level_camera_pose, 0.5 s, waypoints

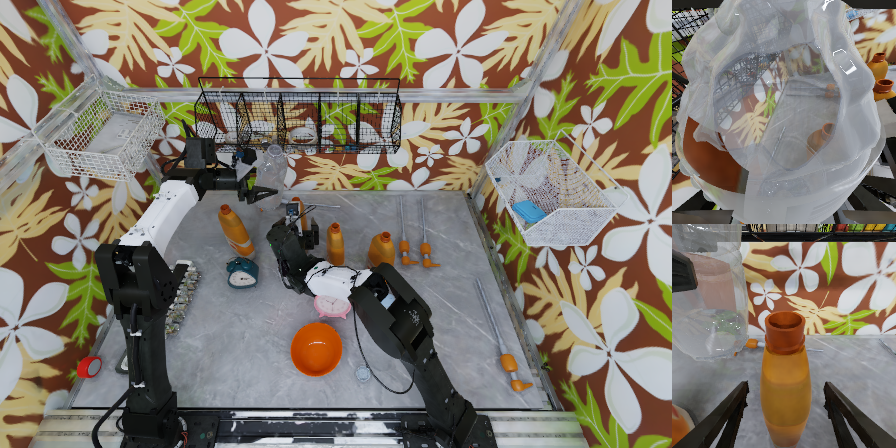R -110 656 541, 0 22 98, 100 2 0, 79. L -180 552 602, 89 32 33, 26 26 -93, 73. Camera 800, 0 78 63, 100 0 0
R473664385500522598600502500079 L455638401589532533526526407073

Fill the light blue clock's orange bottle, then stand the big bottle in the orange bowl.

R471662373487525596599503513085 L459612395587523543536530412061
